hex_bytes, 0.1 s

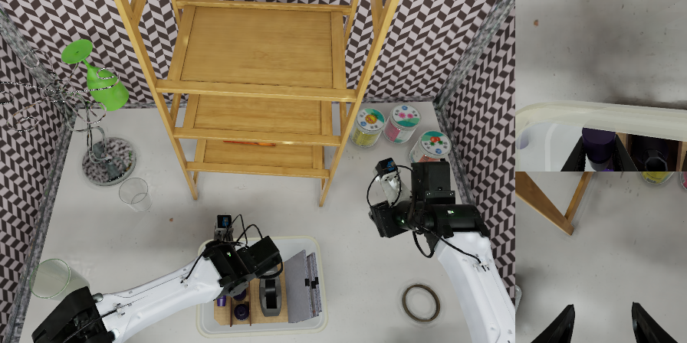R 273 778 309, -14 89 43, 93 -2 36, 56. L -96 858 210, -23 91 36, 97 22 8, 25. Camera 941, -1 88 47, 100 1 0

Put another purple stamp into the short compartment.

8008008008008008006707F380A823800800800C64
